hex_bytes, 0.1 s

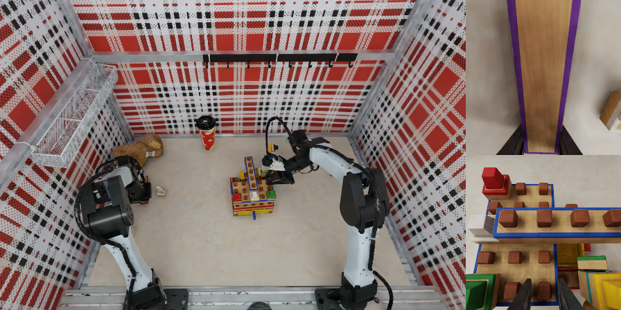R 134 771 515, -70 71 -6, -9 0 100, 27. L -379 885 495, -2 99 17, 98 -1 19, 31. Camera 899, 0 77 64, 100 1 0

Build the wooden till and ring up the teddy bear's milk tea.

7FC7FE804800800800B788058147597FA7F482ECE9
